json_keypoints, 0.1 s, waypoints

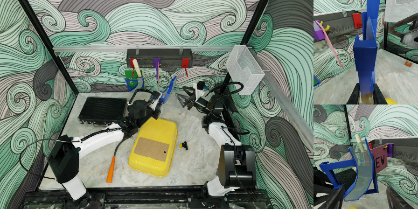R 430 -184 345, 60 79 13, 80 -60 -8, 63. L 405 -75 297, 80 -58 -17, -60 -79 -15, 18. Camera -126 -55 908, 64 0 -77, -1 -100 0
{"right": {"points": [357.2, -278.3, 329.7, 396.7, -159.1, 348.1, 462.6, -208.6, 341.6]}, "left": {"points": [308.7, -5.7, 316.6, 393.4, -89.8, 293.9, 416.1, -59.8, 299.4]}}

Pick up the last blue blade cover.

{"right": {"points": [358.4, -273.6, 330.9, 398.7, -154.6, 349.8, 464.7, -205.1, 343.9]}, "left": {"points": [308.5, -5.3, 314.2, 399.0, -81.8, 293.0, 410.9, -66.0, 295.9]}}
